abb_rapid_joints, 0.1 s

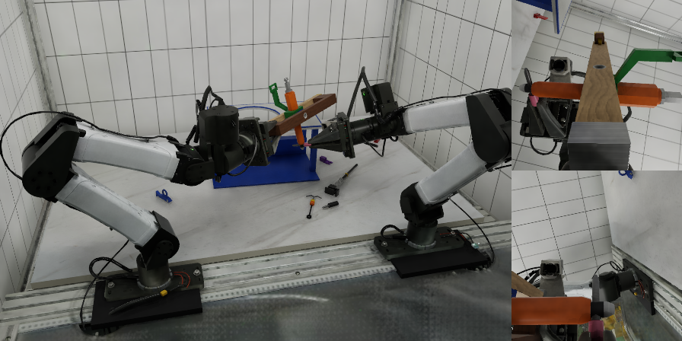R joints 15 54 27 -4 -63 71, 191 -97 199, 14 96 -22, -18 -20 -96, 8. L joints -77 49 23 25 -29 -107, 146 15 265, 66 -75 -1, 23 19 96, 24. Camera -759 259 685, 85 -19 -49, -22 -98 0
T_ROB_R: MoveAbsJ [15.3,53.5,27.1,-3.8,-63.5,70.5], vmax, fine, tool0;
T_ROB_R: g_MoveTo 7.7;
T_ROB_L: MoveAbsJ [-77.4,48.5,23.5,25.0,-29.2,-106.8], vmax, fine, tool0;
T_ROB_L: g_MoveTo 23.9;

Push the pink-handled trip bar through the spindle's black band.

T_ROB_R: MoveAbsJ [16.5,56.0,27.8,-0.4,-60.8,72.0], vmax, fine, tool0;
T_ROB_R: g_MoveTo 0.0;
T_ROB_L: MoveAbsJ [-77.7,48.0,23.6,28.6,-25.0,-108.8], vmax, fine, tool0;
T_ROB_L: g_MoveTo 0.0;
